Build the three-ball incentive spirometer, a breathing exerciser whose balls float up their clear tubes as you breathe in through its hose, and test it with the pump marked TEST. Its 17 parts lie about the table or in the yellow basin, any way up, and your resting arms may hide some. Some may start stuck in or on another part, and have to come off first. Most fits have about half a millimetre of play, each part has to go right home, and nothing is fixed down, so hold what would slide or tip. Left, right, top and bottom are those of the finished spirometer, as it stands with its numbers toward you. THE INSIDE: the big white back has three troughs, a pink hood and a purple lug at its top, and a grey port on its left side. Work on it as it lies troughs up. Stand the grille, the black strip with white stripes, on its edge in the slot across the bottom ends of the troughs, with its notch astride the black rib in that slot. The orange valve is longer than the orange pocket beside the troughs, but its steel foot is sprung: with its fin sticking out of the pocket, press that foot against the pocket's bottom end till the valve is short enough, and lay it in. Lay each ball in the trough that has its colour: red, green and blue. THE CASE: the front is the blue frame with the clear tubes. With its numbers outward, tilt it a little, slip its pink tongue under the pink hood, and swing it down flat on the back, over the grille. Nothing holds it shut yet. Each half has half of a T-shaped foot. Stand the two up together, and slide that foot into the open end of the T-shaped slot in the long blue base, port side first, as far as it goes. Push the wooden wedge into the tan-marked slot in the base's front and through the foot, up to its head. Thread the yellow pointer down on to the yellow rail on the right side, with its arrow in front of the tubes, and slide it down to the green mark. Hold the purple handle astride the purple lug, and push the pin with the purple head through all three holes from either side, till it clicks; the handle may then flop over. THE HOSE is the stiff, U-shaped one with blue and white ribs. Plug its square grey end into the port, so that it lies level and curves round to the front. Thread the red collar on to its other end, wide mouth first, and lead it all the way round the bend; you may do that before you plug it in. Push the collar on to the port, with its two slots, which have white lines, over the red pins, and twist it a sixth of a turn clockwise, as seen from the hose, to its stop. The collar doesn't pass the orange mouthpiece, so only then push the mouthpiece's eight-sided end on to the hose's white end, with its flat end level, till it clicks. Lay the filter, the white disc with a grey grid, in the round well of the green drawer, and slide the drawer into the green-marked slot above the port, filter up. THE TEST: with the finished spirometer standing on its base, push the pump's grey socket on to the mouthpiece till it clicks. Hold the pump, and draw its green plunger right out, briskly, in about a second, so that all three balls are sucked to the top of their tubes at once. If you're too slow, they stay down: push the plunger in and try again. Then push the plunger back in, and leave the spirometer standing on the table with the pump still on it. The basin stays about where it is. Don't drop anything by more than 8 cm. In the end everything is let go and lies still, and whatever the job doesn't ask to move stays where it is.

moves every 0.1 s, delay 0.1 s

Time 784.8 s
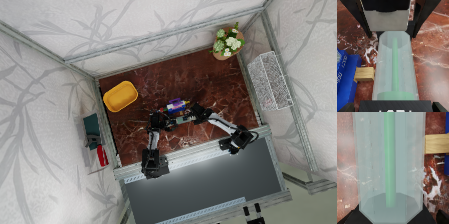C587 R546835254474596497474496597085 L515829248585549520525495403081

R515501498500499494500 L499504496
R513500499501500494500 L493501495
R511500500501500495500 L487497495
R510492502502500497500 L478491493
R509484504 L474484491
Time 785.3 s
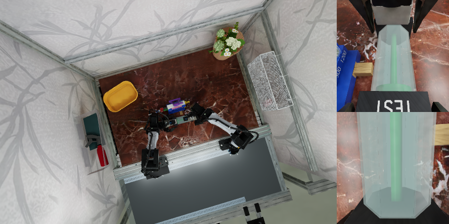C587 R548836253478598496474498597085 L512830246585550519526493404081

R508472504 L472476492
R506462505 L473471491504502500500
R507457507 L472463488503502500500
R510457505 L470458484502503500500
R519456505 L469451482501503500500
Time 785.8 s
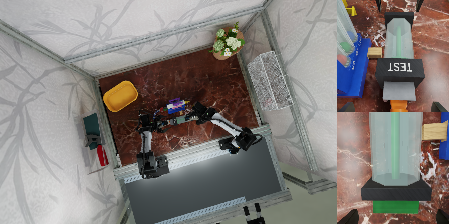C587 R550826254479598498473496596085 L499823245584550522528494404081

R528454505 L469447479500504500500
R528460505 L483461479498504499500
R523468502 L496476480497504499500
R517478498 L506489482497504498500
R512484497 L506492487498503499500
